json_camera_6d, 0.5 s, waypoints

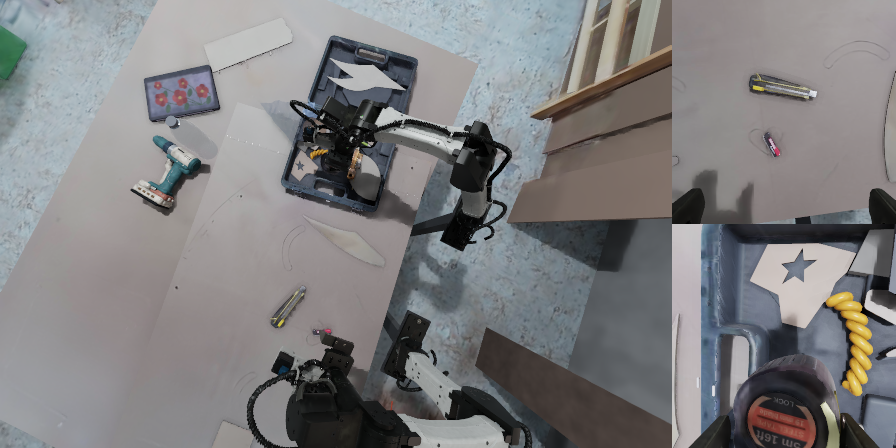R -11 -193 849, -36 25 90, 20 -92 33, 63. L -48 280 598, -42 -13 90, 45 -89 9, 94. Camera 938, 0 -9 -100
{"right": {"position": [-0.011, -0.193, 0.849], "rotation": [-0.912, -0.295, -0.284, 0.196, -0.923, 0.331], "gripper": 0.063}, "left": {"position": [-0.048, 0.280, 0.598], "rotation": [-0.786, -0.441, -0.433, 0.451, -0.888, 0.085], "gripper": 0.094}}

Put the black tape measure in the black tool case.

{"right": {"position": [-0.014, -0.194, 0.884], "rotation": [-0.911, -0.291, -0.291, 0.190, -0.924, 0.330], "gripper": 0.022}, "left": {"position": [-0.048, 0.280, 0.598], "rotation": [-0.786, -0.441, -0.433, 0.452, -0.888, 0.085], "gripper": 0.094}}
